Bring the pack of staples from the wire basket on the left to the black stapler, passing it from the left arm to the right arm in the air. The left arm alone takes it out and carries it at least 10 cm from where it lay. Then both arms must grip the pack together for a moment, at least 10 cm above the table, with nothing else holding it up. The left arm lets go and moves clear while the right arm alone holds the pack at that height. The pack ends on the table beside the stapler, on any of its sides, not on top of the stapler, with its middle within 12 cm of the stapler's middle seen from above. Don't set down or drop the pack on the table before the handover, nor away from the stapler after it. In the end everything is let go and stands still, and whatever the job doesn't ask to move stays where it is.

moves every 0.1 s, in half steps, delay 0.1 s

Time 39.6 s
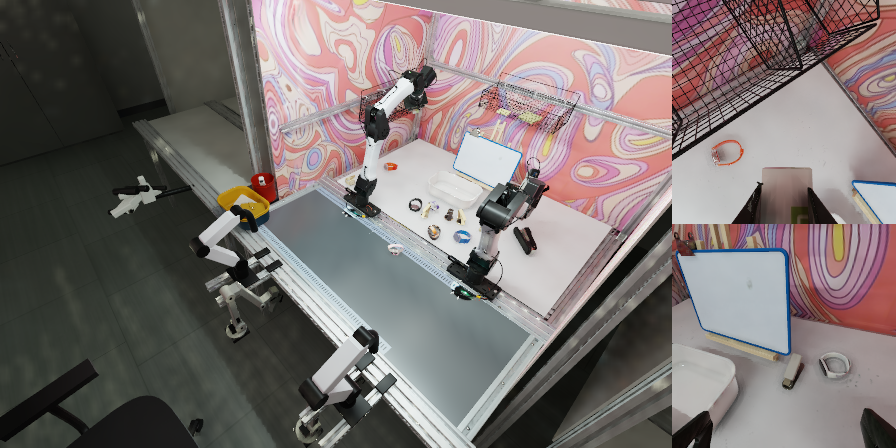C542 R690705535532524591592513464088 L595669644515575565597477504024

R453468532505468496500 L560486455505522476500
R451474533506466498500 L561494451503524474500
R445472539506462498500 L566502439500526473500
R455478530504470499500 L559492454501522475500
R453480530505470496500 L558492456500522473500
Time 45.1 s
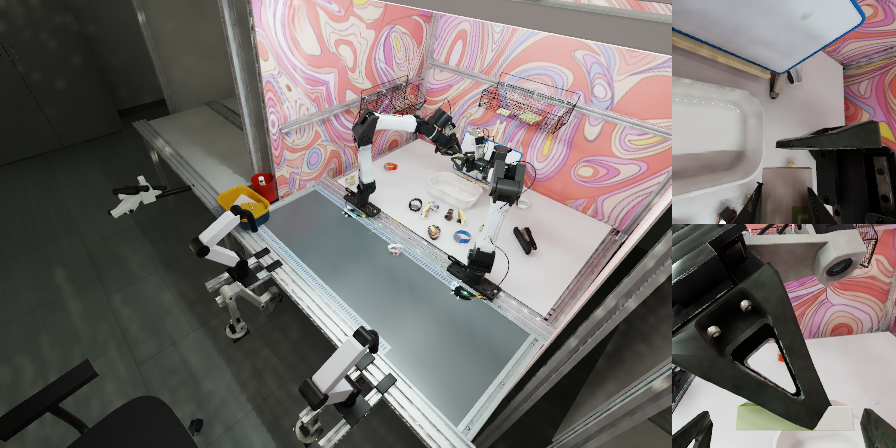C542 R636693581439508579579510561088 L639694583581559498550429450024

R499496517504506499500
R502496514504506499500
R505494511504506499500
R507492508504506499500
R506490507504506499500
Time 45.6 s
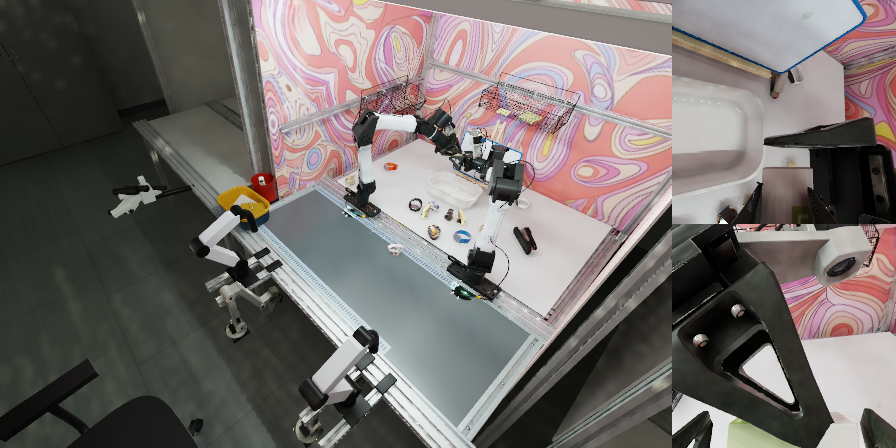C542 R635694583439508579579510560088 L639694583581559498550429450024

R506492507504506499500
R506492507504504499500
R506492505
R505494503
R502496501
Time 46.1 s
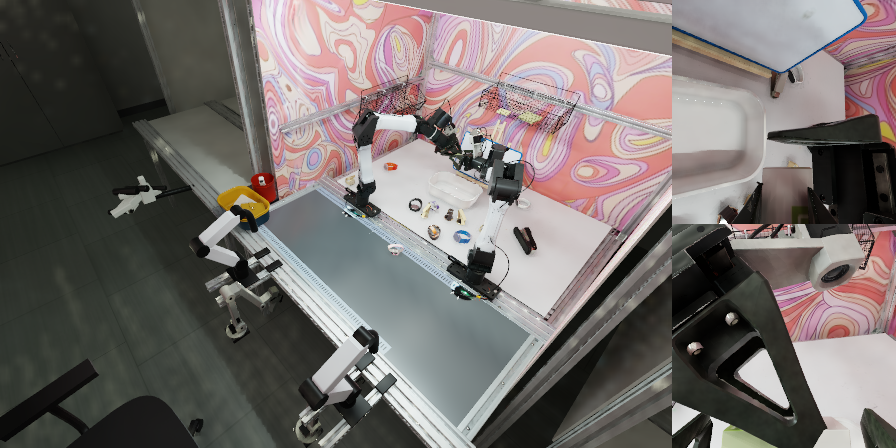C542 R635693583440508580580509559088 L639694583581559498550430450024

hold
hold
hold
hold
R502502499500500500495
R502502499500500500495
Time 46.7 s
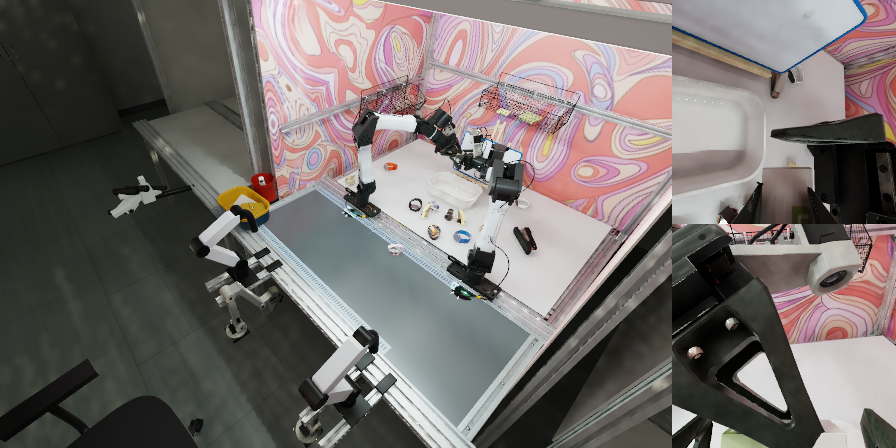C542 R635693584441507580580509559086 L639694583581559498550430450024

R502502499500500500492
R502502499500500500492
R500502500500500500492
R500502500500500500492
R502502499500500500492
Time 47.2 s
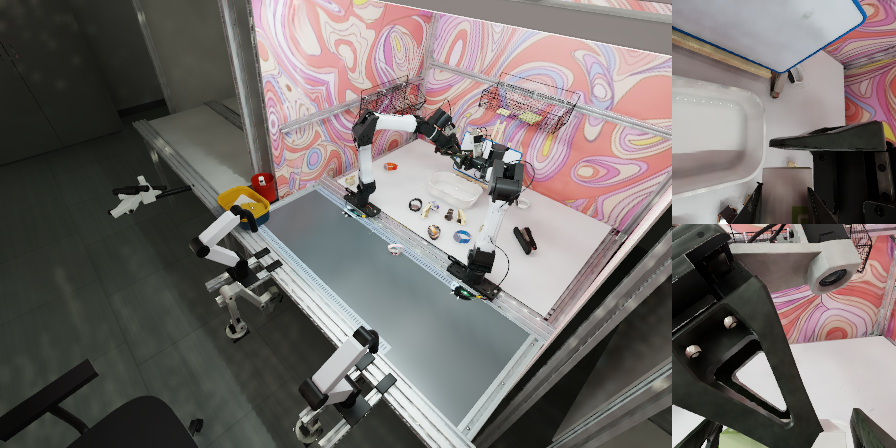C542 R635693584441507580580508559072 L639694583581559498550429450024

R499502498500500500492
R499500498498500501492
R499500498498500501492
R501502498498500501492
R502502499498502501492
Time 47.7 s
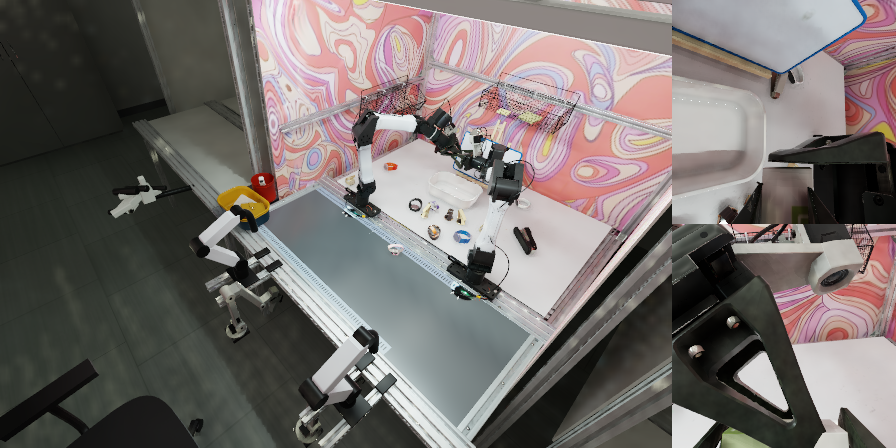C542 R635693584440507580580508560059 L639694584581559498550430450024

R502502499498502501492
R500502500498502501495
R502502499498502501495
R502502499498502501506
hold
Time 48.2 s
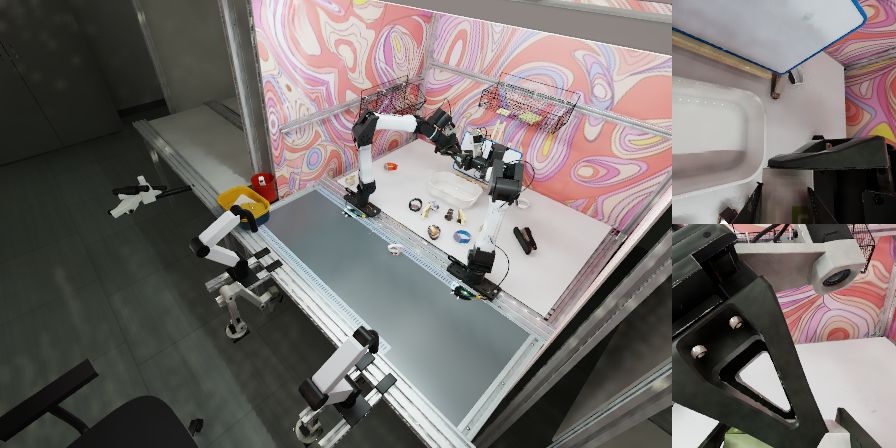C542 R635693584440507580580508560057 L639694584581559498550430450024

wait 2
L501500498498502501530
L501498498498502501530
L501498498500500500518
R495496497
R494494495
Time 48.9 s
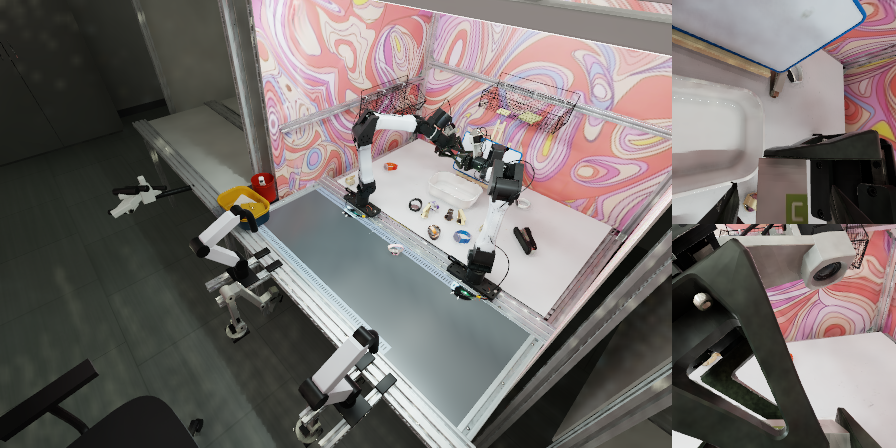C542 R636694584442508581581510557057 L639694583581559497550429450053

R494494495
R496494495 L476484503
R497494497 L452468506
R497494497 L428454511
R497494497 L418452513
R497494497 L421466515
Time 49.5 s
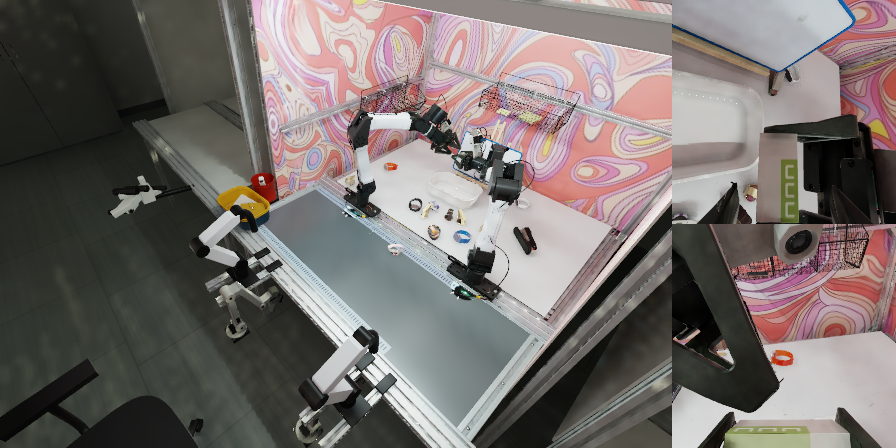C542 R635694584442508581581510558057 L630686584582557499549428450053

R512494478 L422476512500504506500
R526492461 L422478510498506507500
R538490445 L419470509499506504500
R546488437498514499500 L418458505499506502500
R547492432492524500500 L419454501501508502500
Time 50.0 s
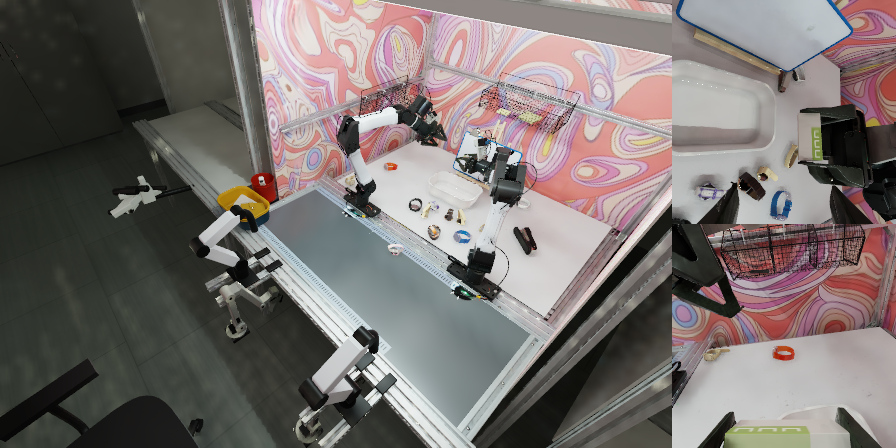C542 R641694577443508582582511556057 L614680588582558500551429452053

R532496447489522499500 L439466497501508502500
R537506456484532501500 L464488492499508504500
R544520458476540503500 L486504489497508505500
R553536447469548507500 L496506495497508505500
R560536441469552507500 L501502498
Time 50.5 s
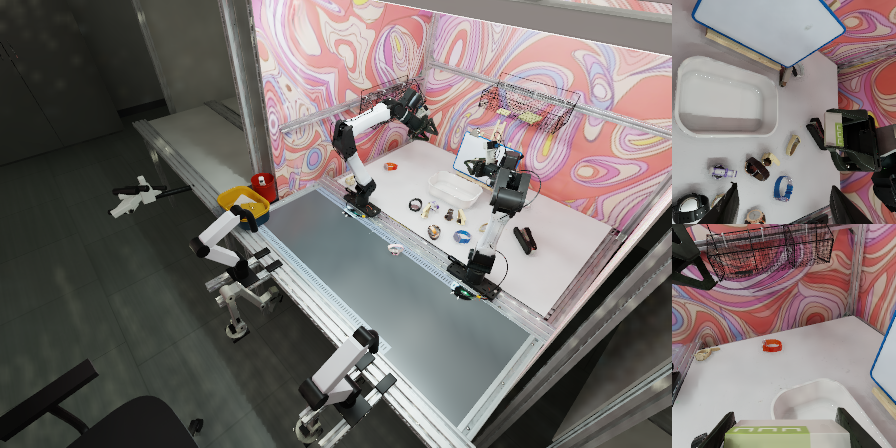C542 R646692564458514590590515540057 L606676588581558498550429451053

R566538439467554508500
R565544437465556508500 L504498501
R565550437465556508500 L505498503
R564556433464556511500 L503498503
R563560432464556511500
